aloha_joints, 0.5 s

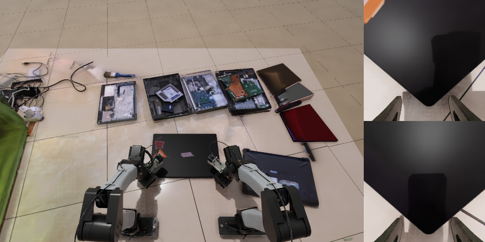R joints 10 76 30 -32 -9 -34, 214 -166 19, 18 19 -97, 70 -71 -1, 61. L joints -4 76 30 -33 10 40, 216 185 19, 18 -19 -97, -71 -70 1, 62. Camera -99 30 948, 57 -1 -82, -1 -100 0
[-0.072, 1.333, 0.532, -0.571, 0.179, 0.705, 0.67, 0.178, 1.334, 0.529, -0.555, -0.153, -0.588, 0.66]

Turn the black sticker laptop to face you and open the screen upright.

[-0.087, 1.338, 0.529, -0.561, 0.174, 0.690, 0.46, 0.177, 1.342, 0.528, -0.546, -0.153, -0.589, 0.46]
